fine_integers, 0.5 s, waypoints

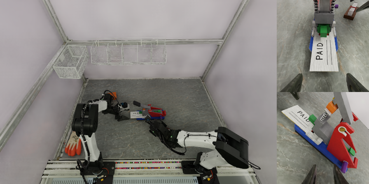R 261 -46 88, 80 23 -55, 52 -71 47, 30. L 342 137 52, 3 -85 -53, -100 -4 1, 74. Camera -118 54 881, 63 0 -78, -1 -100 -1
26071,-4568,8762,23878,11177,14037,2992,34233,13693,5228,16519,-15709,9000,7407

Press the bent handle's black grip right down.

26084,-4548,8770,23895,11169,14041,3080,34578,11616,3831,16445,-15648,9049,7599
